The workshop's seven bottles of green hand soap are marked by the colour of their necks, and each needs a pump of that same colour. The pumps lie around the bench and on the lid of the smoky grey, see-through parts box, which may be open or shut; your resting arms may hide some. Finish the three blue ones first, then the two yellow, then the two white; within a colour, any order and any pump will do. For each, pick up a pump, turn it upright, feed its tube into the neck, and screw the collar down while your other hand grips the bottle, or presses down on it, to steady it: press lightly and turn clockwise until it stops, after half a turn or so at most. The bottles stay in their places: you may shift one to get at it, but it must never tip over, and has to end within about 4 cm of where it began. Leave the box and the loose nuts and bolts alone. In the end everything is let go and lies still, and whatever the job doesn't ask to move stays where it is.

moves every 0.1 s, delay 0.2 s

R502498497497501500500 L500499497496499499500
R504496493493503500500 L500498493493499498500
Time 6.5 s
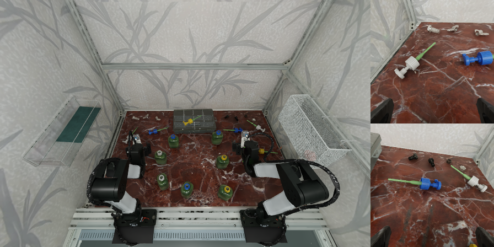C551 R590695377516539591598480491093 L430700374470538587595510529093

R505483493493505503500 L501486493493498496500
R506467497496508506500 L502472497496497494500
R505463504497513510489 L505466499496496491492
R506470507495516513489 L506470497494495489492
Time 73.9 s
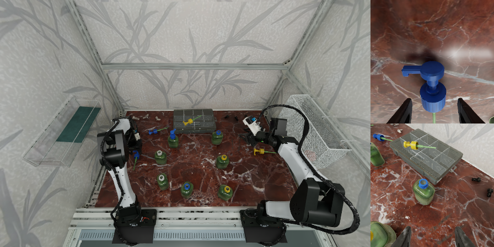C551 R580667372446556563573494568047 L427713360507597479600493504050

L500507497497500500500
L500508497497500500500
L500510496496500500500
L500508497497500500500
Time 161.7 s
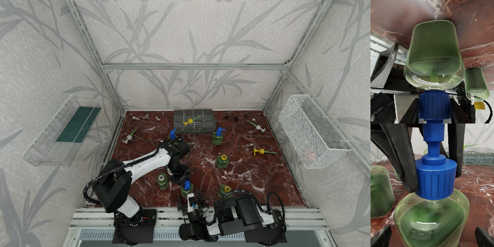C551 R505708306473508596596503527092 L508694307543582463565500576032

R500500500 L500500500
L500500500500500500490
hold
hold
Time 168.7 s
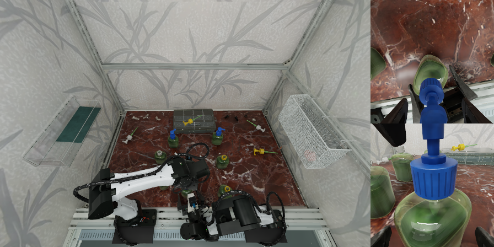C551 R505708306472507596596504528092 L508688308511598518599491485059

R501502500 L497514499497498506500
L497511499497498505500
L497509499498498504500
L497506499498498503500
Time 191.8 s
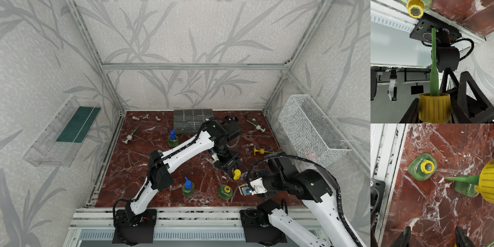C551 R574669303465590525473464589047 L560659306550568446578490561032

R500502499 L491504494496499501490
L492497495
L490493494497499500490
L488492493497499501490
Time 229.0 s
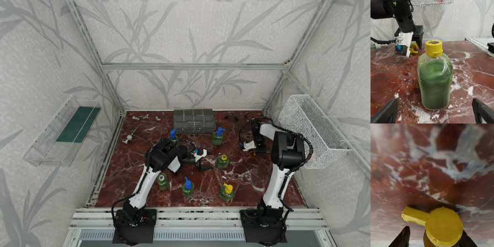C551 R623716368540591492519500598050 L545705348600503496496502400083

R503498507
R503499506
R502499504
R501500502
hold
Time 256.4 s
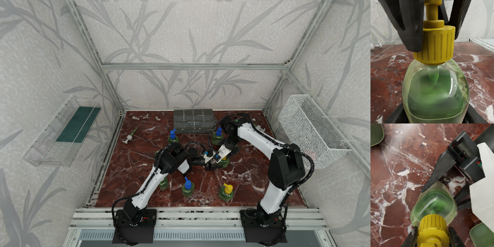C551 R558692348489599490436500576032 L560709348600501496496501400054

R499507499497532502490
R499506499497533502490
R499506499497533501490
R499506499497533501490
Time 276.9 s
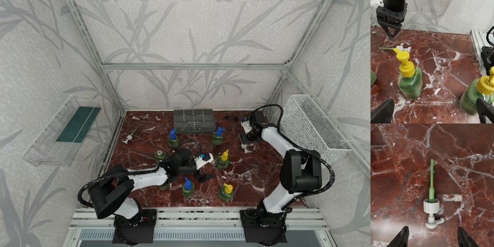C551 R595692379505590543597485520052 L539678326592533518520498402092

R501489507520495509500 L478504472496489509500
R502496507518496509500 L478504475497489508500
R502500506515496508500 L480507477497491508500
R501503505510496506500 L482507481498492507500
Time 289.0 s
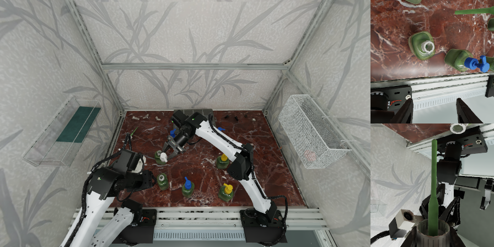C551 R477655327432542439572519433032 L468669303537589525591459510047

R491508481487496495490 L499502498
R492510484489497495490
R491512489492497498490
R494510492493498499490
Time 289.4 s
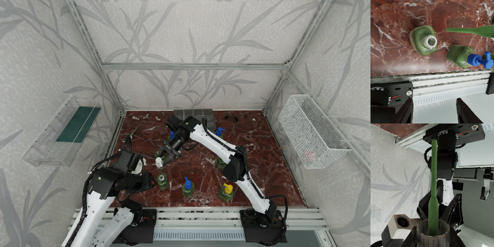C551 R473658322436539434574510434032 L467670302538590523591459511047

R495507496494498501490
R497508497494499500490
R499510495493499499490
R501509494493499498490
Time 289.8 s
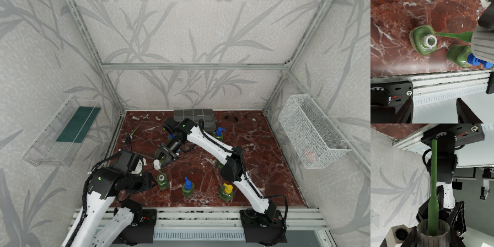C551 R471661321437539433575507434032 L467670302538590523591459511047

R502507493493499498490
R503502493493499499490
R503501493493499499490
R503497493494498500490
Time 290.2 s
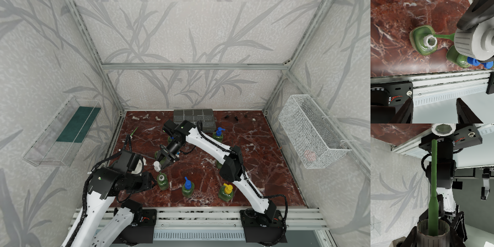C551 R471666321439540432575503434032 L467670302538590523591459511047

R502493494495498501490
R502493494495499501490
R502496494495499501490
R502498493495499501490
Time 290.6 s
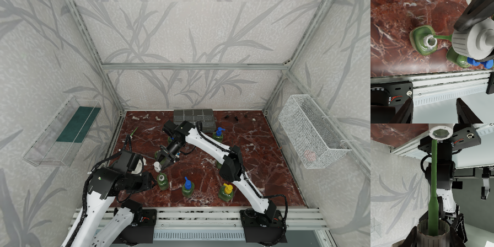C551 R471665321439540432575502434032 L467670302538590523591459511047

R502494494496499502490
R501490496498499503490
R501488497499499503490
R501489498
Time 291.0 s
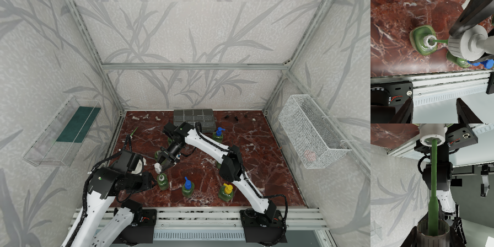C551 R472668320440537429575497434032 L467670302538590523591459511047

R500491499
R500493499
R501496499
R501498499
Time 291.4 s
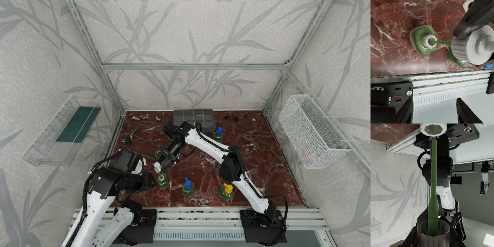C551 R471666319439535429576499435032 L467670302538590523591459511047

hold
hold
hold
R499502501
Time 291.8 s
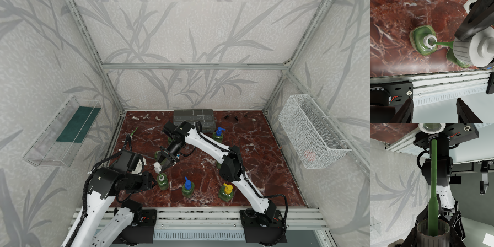C551 R472665319439535429576499435032 L467670302538590523591459511047

R499505501500500499490
R499506501
R498509502
R498513502499500498490
R498513502
R497516502499500497490
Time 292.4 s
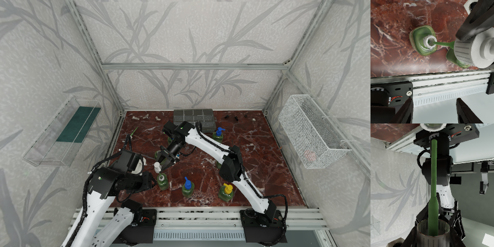C551 R472665319439535429576500435032 L467670302538590523591459511047

R497519502498500496490
R497519502498500496490
R497523503498500495490
R496527503497500495490
R496528504497501495490
R496529504497501494490
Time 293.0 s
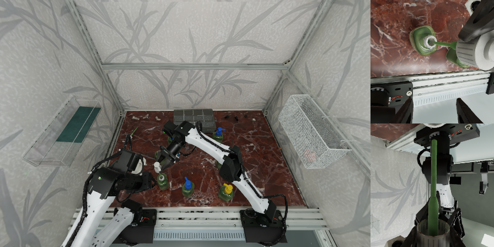C551 R471664319439535429576501435032 L467670302538590523591459511047

R497529503496501494490
R497525503497501495490
R497525503497500494490
R497523503497500495490
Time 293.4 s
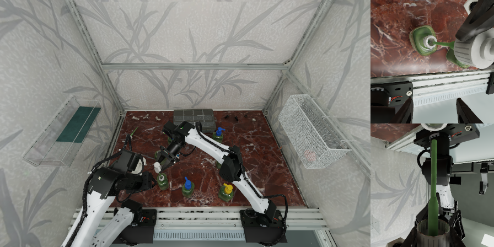C551 R471665319439535429576500435032 L467670302538590523591459511047

R497520503497500495490
R499517501498501495490
R500509501499501497490
R501503500
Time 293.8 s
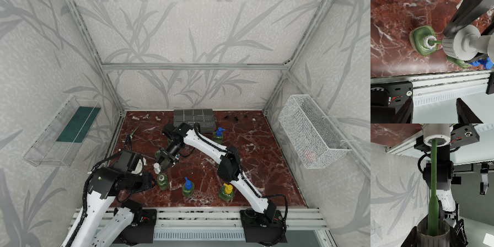C551 R470670320440536428576496435032 L467670302538590523591459511047

R500497501
R500496501
R500495500
R501495500
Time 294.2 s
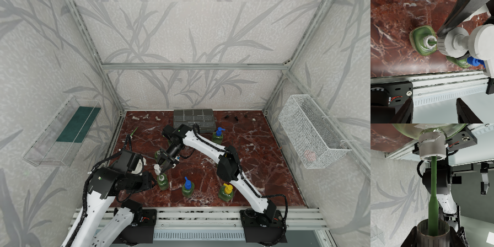C551 R471673320441536428576493435032 L467670302538590523591459511047

R501494500
R501494499
R501493499
R501493499
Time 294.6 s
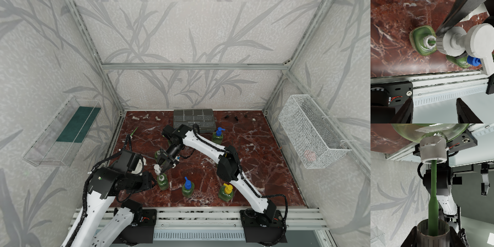C551 R470673320441537428575493435032 L467670302538590523591459511047

R501495499
hold
hold
hold
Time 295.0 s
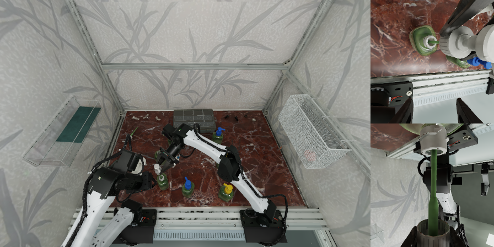C551 R471671320440536428576495435032 L467670302538590523591459511047

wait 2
R500504500
R500507500500500501490
R500508500
R500506500502500503490
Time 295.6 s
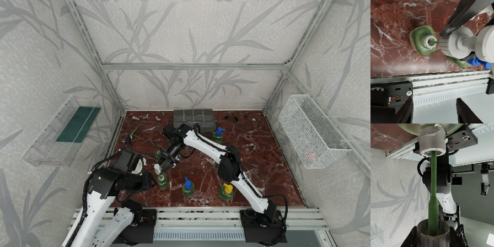C551 R471673320441537428575494435032 L467670302538590523591459511047

R500503500503500504490
R500502500503500504490
R499503501503500504490
R499505501503500504490
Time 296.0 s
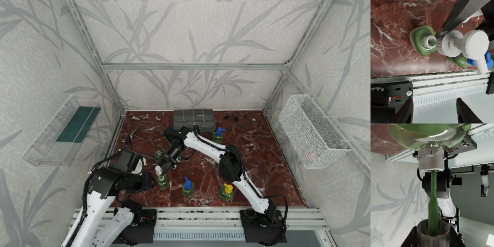C551 R471675319440536428576495435032 L467670302538590523591459511047

R499506501502500503490
R499506501502500503490
R498505501502500503490
R499505501502500503490
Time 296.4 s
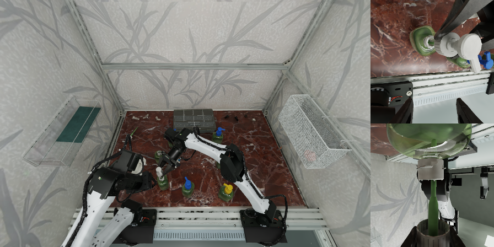C551 R472678319440536429576497435032 L467670302538590523591459511047

R498504501502500503490
R498504501502500502490
R498504501
R498505501
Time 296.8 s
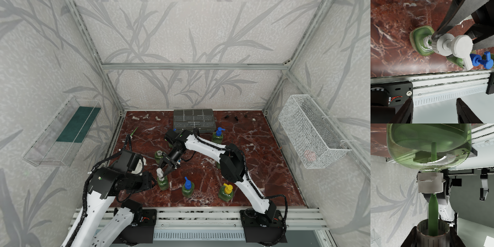C551 R472681319439536429576499435032 L467670302538590523591459511047

R499507501
R499506501
R499507501
R498507502
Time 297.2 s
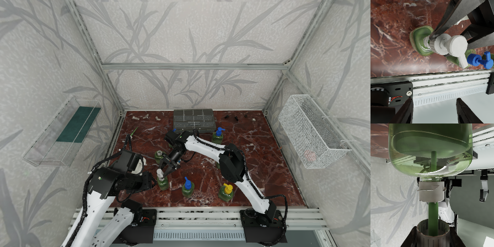C551 R472683319439536429576499435032 L467670302538590523591459511047

R498508502
R498509502
R499511501
R499511501
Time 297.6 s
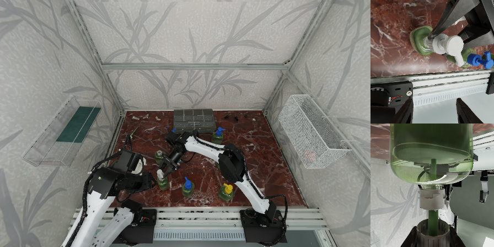C551 R472684319439536429576500435032 L467670302538590523591459511047

R499512501
R499512501
R499513501
R499513501
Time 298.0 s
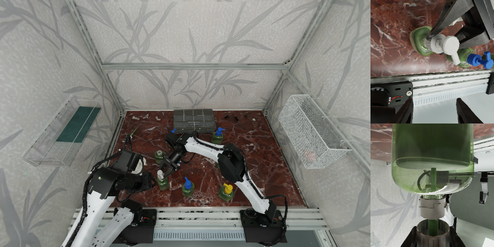C551 R472686319439536430576500435032 L467670302538590523591459511047

R499515501
R499515502
R499516502
R499517501
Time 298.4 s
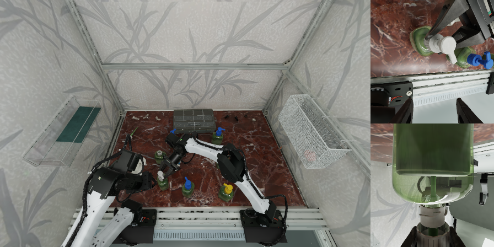C551 R472688319439536430576501435032 L467670302538590523591459511047

R499519501
R499518501
R498515502
R499514501
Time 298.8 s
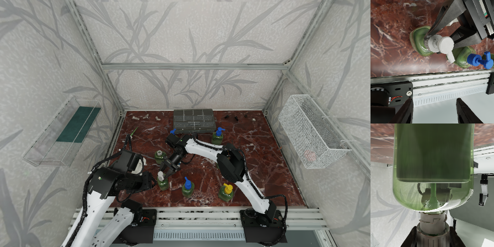C551 R472689319438536430576502435032 L467670302538590523591459511047

R499514501
R499514501
R499514501
R499514501
R499513501
R500510501
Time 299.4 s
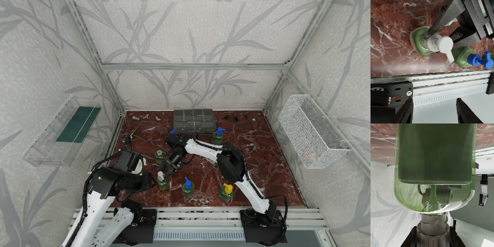C551 R472690319438536430576502435032 L467670302538590523591459511047

R500504501
hold
hold
R500501501500500500529
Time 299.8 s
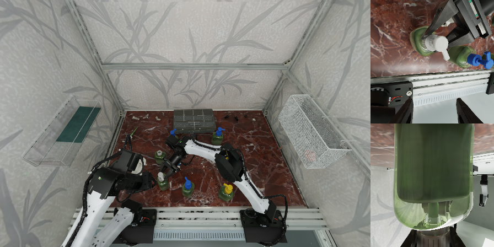C551 R472693319439536430576500435032 L467670302538590523591459511047

R500501501500500500529
R500501501500500500526
hold
R500496501
R499496500
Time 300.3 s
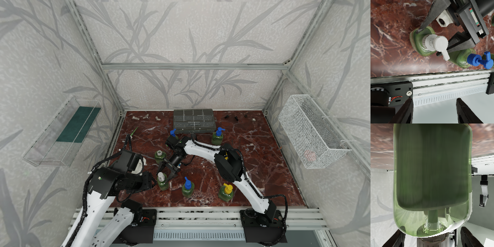C551 R472694319439537429576499435059 L467670302538590523591459511047

R499496500
R508495503499499500500 L500499508501493500500
R517494506498498498500 L500498516502486500500
R522490510498498498500 L501497523503479499500
R527489515497499497500 L503496527504475498500
R529487519499498500500 L504495529504472497508
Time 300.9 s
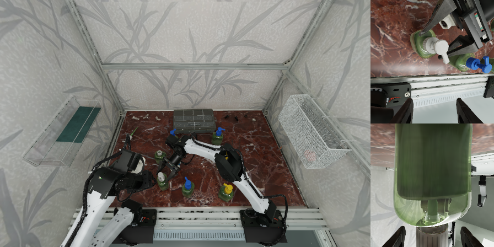C551 R473691320440537429577501436059 L468670305536590526589459518047

R528484520501497503500 L505495530505470496508
R521482520506497509500 L505496530505468496508
R516481519509497512500 L505496530505468496500
R511484516512496515507 L504499528504468497500
